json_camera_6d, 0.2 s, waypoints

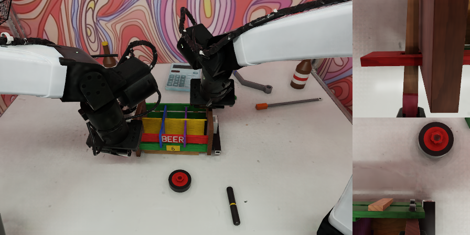R 88 -34 618, 6 30 95, 100 2 -7, 10. L -118 79 532, 5 56 83, 99 6 -10, 11. Camera 495, -3 -74 -68
{"right": {"position": [0.088, -0.034, 0.618], "rotation": [0.040, -0.953, 0.301, 0.998, 0.021, -0.066], "gripper": 0.010}, "left": {"position": [-0.118, 0.079, 0.532], "rotation": [0.107, -0.826, 0.554, 0.993, 0.062, -0.100], "gripper": 0.011}}

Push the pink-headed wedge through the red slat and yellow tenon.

{"right": {"position": [0.087, -0.033, 0.617], "rotation": [0.039, -0.951, 0.305, 0.998, 0.020, -0.062], "gripper": 0.000}, "left": {"position": [-0.118, 0.081, 0.530], "rotation": [0.111, -0.831, 0.545, 0.992, 0.063, -0.106], "gripper": 0.000}}
